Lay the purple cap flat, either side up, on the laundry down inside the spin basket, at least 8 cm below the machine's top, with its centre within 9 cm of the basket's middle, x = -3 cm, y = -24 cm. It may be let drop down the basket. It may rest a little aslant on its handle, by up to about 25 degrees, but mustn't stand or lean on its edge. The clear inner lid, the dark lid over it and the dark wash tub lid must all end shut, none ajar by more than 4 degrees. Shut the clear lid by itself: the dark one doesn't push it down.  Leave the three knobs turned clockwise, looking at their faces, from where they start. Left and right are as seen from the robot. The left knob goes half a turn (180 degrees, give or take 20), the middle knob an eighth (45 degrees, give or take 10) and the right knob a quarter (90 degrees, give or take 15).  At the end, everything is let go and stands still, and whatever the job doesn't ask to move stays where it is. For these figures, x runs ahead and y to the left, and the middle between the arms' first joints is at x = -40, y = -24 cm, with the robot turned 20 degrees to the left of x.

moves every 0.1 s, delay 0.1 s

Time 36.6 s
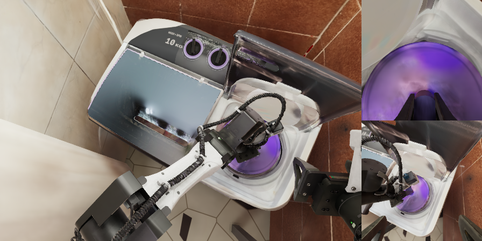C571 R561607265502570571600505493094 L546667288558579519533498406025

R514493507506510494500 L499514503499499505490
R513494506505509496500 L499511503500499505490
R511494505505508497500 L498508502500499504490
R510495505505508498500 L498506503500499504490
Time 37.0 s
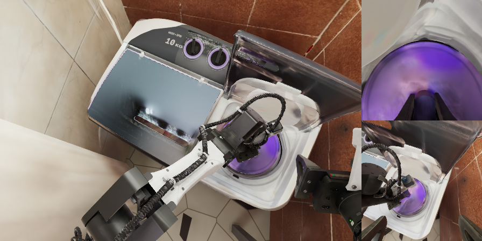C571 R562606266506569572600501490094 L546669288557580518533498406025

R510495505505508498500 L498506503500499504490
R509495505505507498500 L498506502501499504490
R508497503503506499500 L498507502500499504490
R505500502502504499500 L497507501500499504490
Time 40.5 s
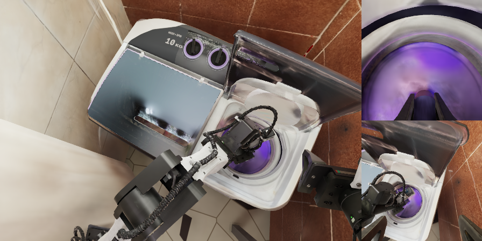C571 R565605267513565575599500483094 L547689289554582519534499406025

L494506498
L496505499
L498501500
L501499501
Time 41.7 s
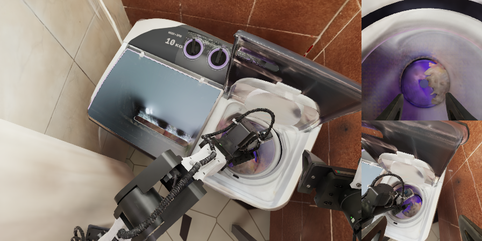C571 R565605267513566574599500483094 L546691288555582519534500406054

hold
L495481498
L490461496
L481443493499499500500
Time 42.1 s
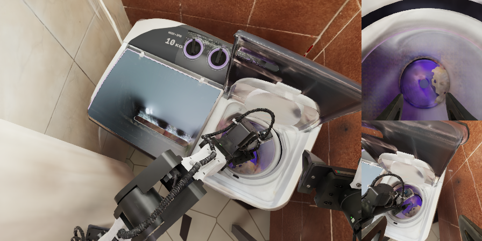C571 R565605267513566574599500483094 L545691288554582519534499406055

L475426493500497499500
L467421493501495498500
L459428490500494499500
L451438486497493502500
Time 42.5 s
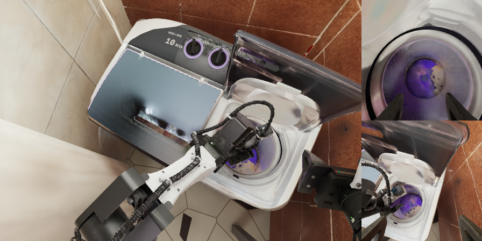C571 R565605267513566574599500483094 L539670287556580522536501407055

L448442485496492502500
L447445487496491502500
L447448488495489502500
L448458496495486502500
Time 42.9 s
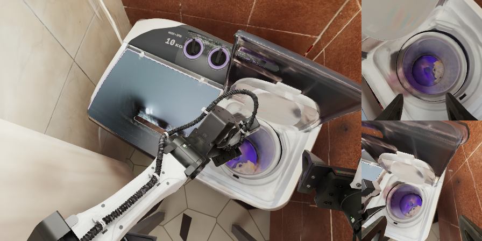C571 R565605267513566574599500483094 L526651286555579527544501410055

L449467503494483501500
L452475512494480500500
L456479518495478500500
L467480516497481499500
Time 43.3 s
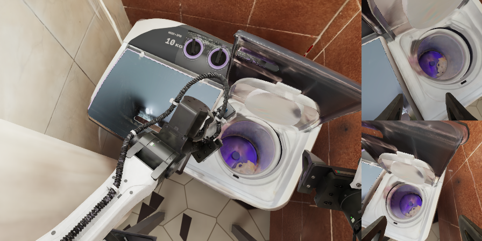C571 R565605267513566574599500483094 L511643289550580533558496419055

L469476520499481499500
L468470525501479498500
L471468525503481498500
L469469526503479498500
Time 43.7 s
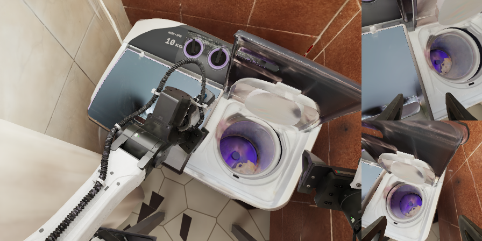C571 R565605267513566574599500483094 L502641295545581537572491431055

L467470526502478499500
L470471524502481499500
L473473531503481499500
L477479535501481500500
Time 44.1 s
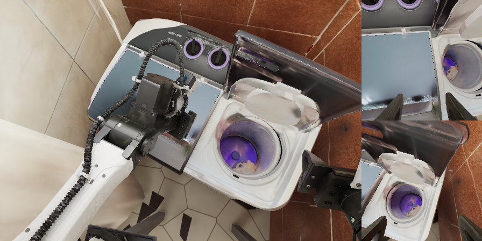C571 R565605267513566574599500483094 L494636303540580545583490445055

L482485531500484501500
L488492535500486501495
L493496536499487502495
L497495541500488502500
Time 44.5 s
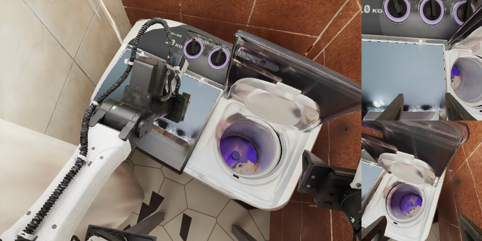C571 R565605267513566574599500483094 L491634313535579550589488456052

L499495544500489501494
L500496544500489501494
L501497545500490502500
L498496533501491502500
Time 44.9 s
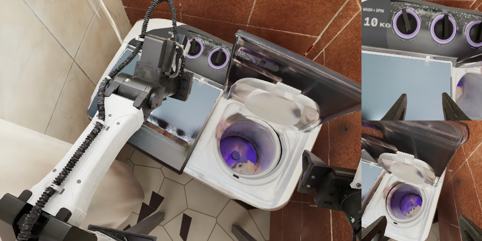C571 R565605267513566574599500483094 L494635327532580552592487463045

L498497532500491503495
L498497534500491502495
L501496543501491502500
L498500533500492503500
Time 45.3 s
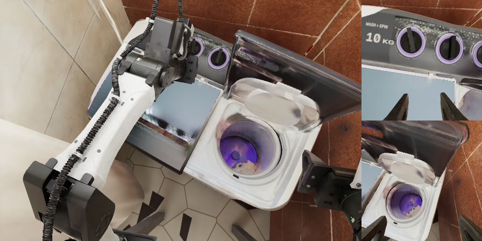C571 R565605267513566574599500483094 L497635339530579554594486468041

L495501526498492503495
L494500521498492503495
L495497521499493503500
L493499518499493503500
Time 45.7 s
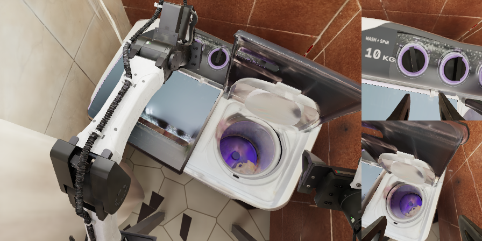C571 R565605267513566574599500483094 L500637348528579555595486471037

L492501514498494503500
L491501511498494503500
L491500510499494504500
L492499509499495504500
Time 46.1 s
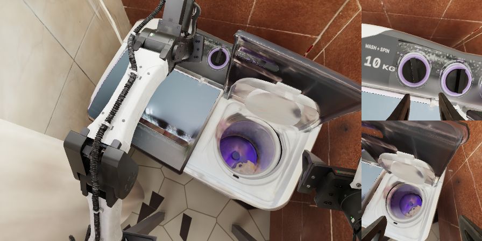C571 R565605267513566574599500483094 L501637353527579555595485474037

L492499510499495503500
L493500510499495503500
L492501506499495503500
L490501503499495504500
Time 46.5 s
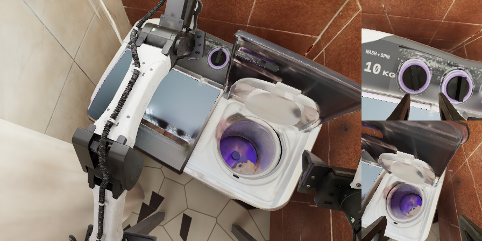C571 R565605267513566574599500483094 L501637356527579555596485475037

L489500501499496504500
L490498501500496503500
L491498502500496503500
L491498502500496503500
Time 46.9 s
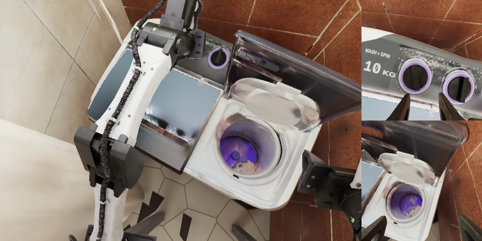C571 R565605267513566574599500483094 L501638356526580555596486476037

L492497502500497503500
L494498502500498502500
L496501501
L498503499
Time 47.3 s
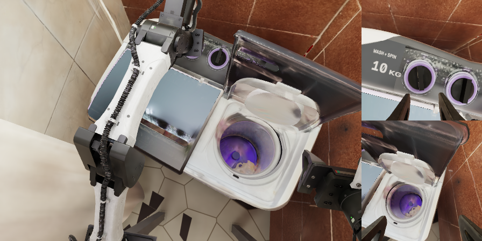C571 R565605267513566574599500483094 L499636356523580556597488478037

L500503499
L501502499
L501502499
L501502499
L501502499
L501502499
L501502499
L501502499
hold
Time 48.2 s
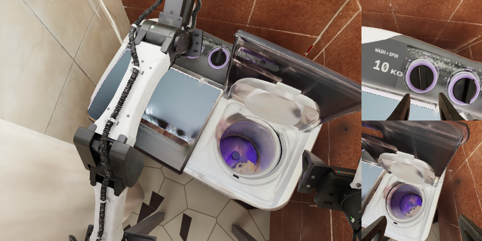C571 R565605267513566574599500483094 L499637356522580556597488479037

hold
L502498501
L502497501
L502497501
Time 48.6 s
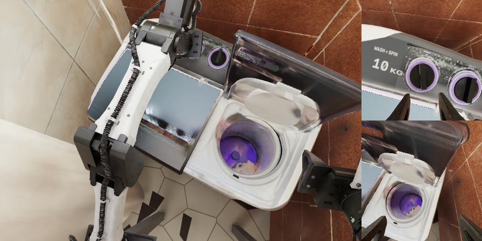C571 R565605267513566574599500483094 L498638356522581555597488479037

L502497501
L502497501
L501497501
R495505514504504499500 L503506507500497497500
R490510527508508497500 L505514512499493495500
R491510530510510497500 L505516514499493494500
R497506538514516497500 L505516513500494495500
R501501543518520497500 L504510512502495495500
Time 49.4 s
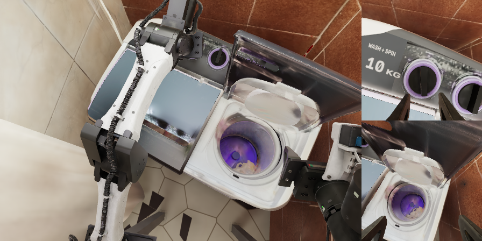C571 R558611271514564575599497485094 L499643358521582553598485484037

R501498540518519498500 L504501512503496496500
R500499541519520498495 L504503511503498497500
R500497543521521498495 L504507509502499498500
R500496538520518498500 L503506508
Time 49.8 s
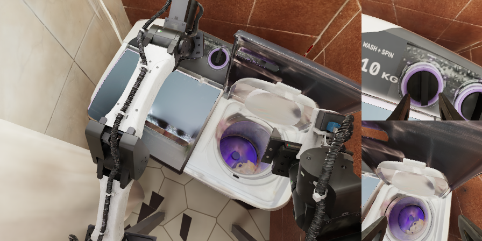C571 R555616282525556579596494474091 L500646360521581554598483487037

R502498540519518498500 L503502507503499498500
R505497542520518498500 L502500506
R505495537518515499500 L502501504
R509498538515513500494 L501502502
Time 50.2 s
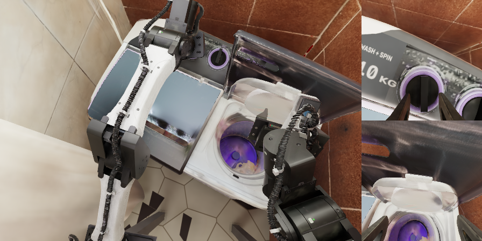C571 R553620293536545582593493463089 L500646361522580555598482488037

R513495536514511501494 L501503502
R514496535512509501500
R516493532511508501500 L501499501501500500484
R517487529510506500500 L500500500500500500484
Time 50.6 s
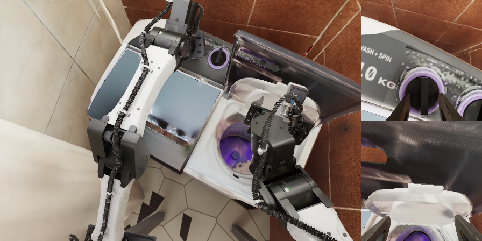C571 R553624302541540582590495458084 L500647361522580556598482488033

R516484527510505500500 L500501500500500500491
R513485525508504500500
R509488520507503501500
R507490518506502501500 L500499499500500501488
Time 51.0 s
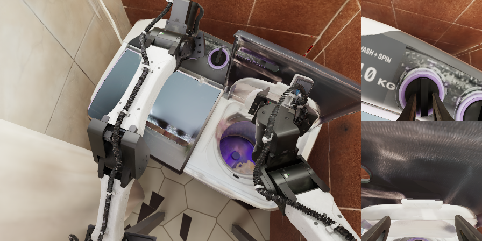C571 R557624307544536582589496454084 L501647362522580556598482488021

R508491517505502501500 L500499499500500501488
R509492518504502501500 L500499499500500500494
R509492519504502500500
R508493518504501500500
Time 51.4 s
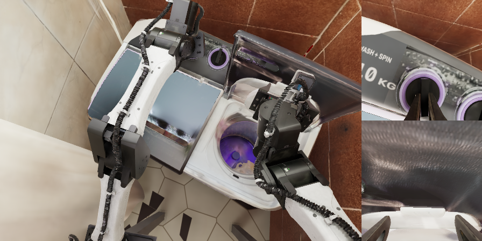C571 R558624310544536582589497454084 L500647362522580556598482488011

R507493515504501500500
R506492513504501501500
R505491512505502501500
R505490511505502501500 L500499499505519514500
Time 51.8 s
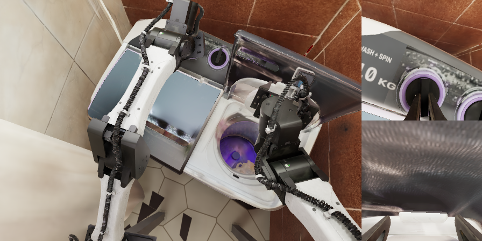C571 R558625311544536583589496454084 L500647362522580556598482488011

R505490511505502501500 L500499499510537527500
R505491511504502501500 L500499499514553539500
R505491509504502501500 L500499499517562545500
R503493506503501501483 L500499500518566548500
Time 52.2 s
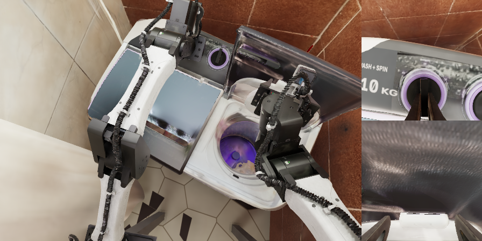C571 R559624313544535583589497454084 L501647361522580556591504458009

R501496502502500500483 L499499500519568550500
R500500501501500500480 L499499500520569551500
R500501500500500500489 L499499501520570552500
R499502500499500500494 L498499501515552539500
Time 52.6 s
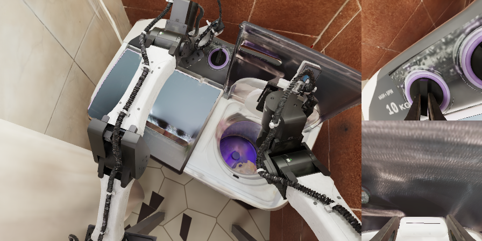C571 R560622314545532583588499452061 L501647361523580555539544419010

R498502499 L498498502510533525500
R498503499 L498498503506518514500
R498502499 L498498503504510509500
R499502499 L498498503503507506500
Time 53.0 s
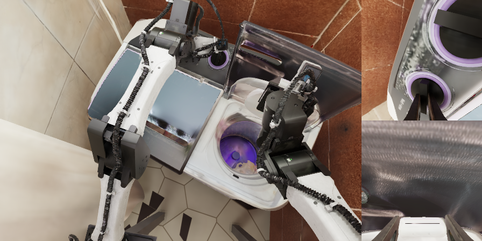C571 R560622314545532583588499452059 L501648360523581554500556417011

R499502499 L498498503502505505500
R500502499 L498498503502504504500
R500502499 L498498503502503503500
R500502499 L498498503502502503500
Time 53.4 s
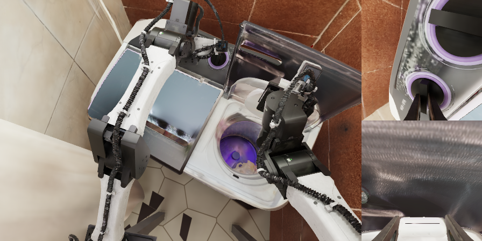C571 R560622314545532583588499452059 L501648360523581554497556418011

R500502499 L498498503501502503500
R500502499 L499498503
R500502500 L499498503
R500502500 L499498503
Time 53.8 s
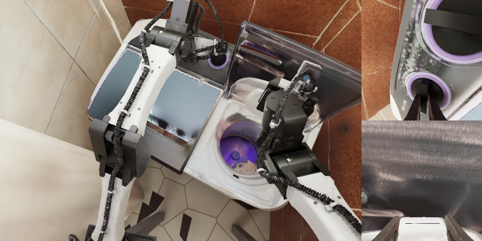C571 R560622314545532583588499452059 L501648360522581554493556418011

R500502499 L499498503
R500502500 L499498503
R500502500 L499498503
R500502500 L499498503
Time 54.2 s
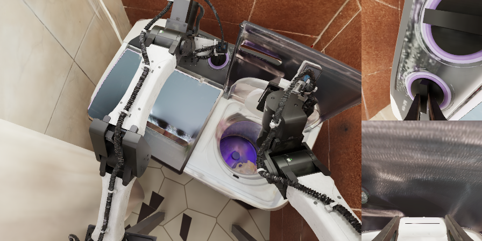C571 R560622314545532583588499452059 L501648360522582553492556418011

R500502500 L499498503
L499498503
L499498503
L499498503
L499498503
L499498503
L499498503
L499498503
R493503486498500501500 L498489500502499499510
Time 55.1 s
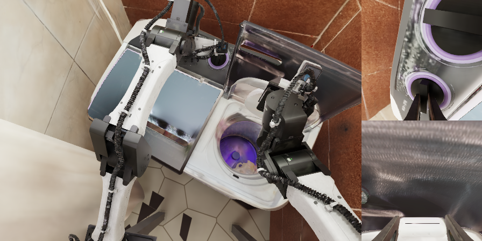C571 R560622314545532583588499452059 L501648360522582553492556417011

R486505473496500502500 L496480497502499499510
R481506464495500502500 L496475495501499499507
R477511455493499503500 L497471489500500498511
R475514452492499503500 L496465487500501498511
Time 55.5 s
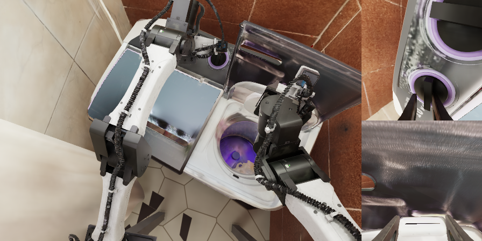C571 R558622309546535582587499451059 L500646361520581556493558419022

R476516455492499503500 L497466485499501497506
R477520455492499503500 L498466483498502497505
R478523455493498504500 L498467482498502497505
R479524457493498504500 L498472480496502497500
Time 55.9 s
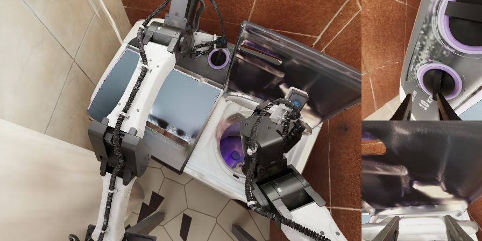C571 R551625297546540579587498450059 L499642363519579559494561421033

R479528458493498504500 L498481478494503498500
R480531459492498504500 L499482478494503497500
R481532462493498504500 L499485479494503497500
R482535463493498505500 L499486478494503498500
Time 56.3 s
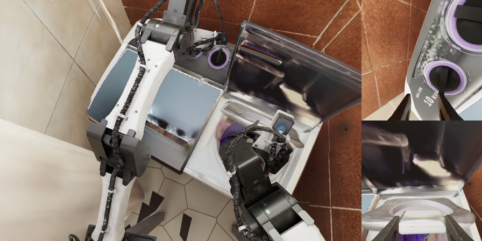C571 R546631287545545577587498450059 L499639363519578560494562422034

R483538465493498506500 L499486478494503498500
R484538467493498506500 L499488479494503498500
R485541469493498506500 L501494482494503498500
R486543472493499506500 L502503487494502499500
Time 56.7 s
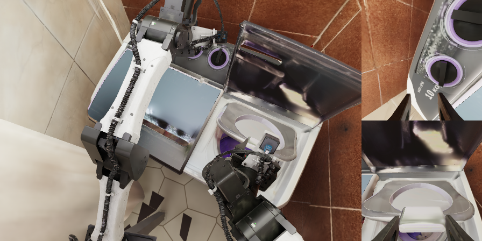C571 R541640278543551574587497451059 L498634360520578560494562421034

R487542474493499506500 L502511492494502500500
R489544477493499506500 L501513496495501500500
R490547478493499506500 L502510499
R491544480494499506500 L502507502
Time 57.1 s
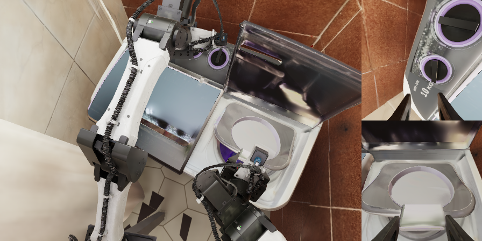C571 R537652271542557571587496452059 L498634357521581555493558419034

R493541484495499506500 L501507504
R495535487496499506500 L501506504
R496531488497499505500 L501506504
R496526489497499504500 L501506504
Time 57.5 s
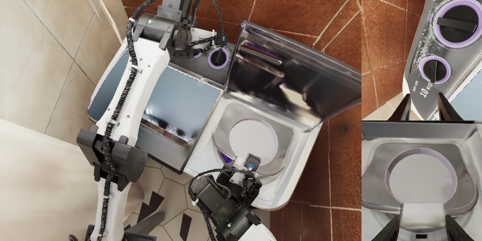C571 R536664268540562567587497452059 L498634357522581555493558419034

R497522490497499504500 L500506503
R497519490497499504500 L500504502
R497518491498499504500
R497517491498499504500 L500499502
